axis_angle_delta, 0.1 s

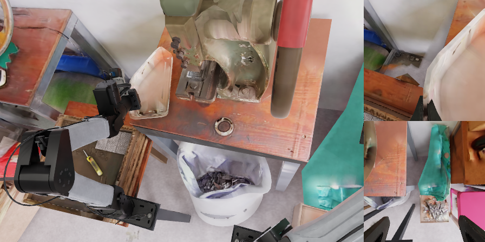R 276 -391 320, 46 -2 -89, -2 -100 1, 92. L 379 316 56, 72 24 -65, 31 -95 -1, 5. Camera 43 -188 870, 29 32 -90, 25 -93 -25

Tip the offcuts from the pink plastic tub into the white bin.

right position: 0.0 0.0 0.0; rotation: -0.30 -0.94 0.18 0.1
left position: -1.1 -0.8 -2.6; rotation: -0.39 0.92 0.04 2.5; gripper: 0.0
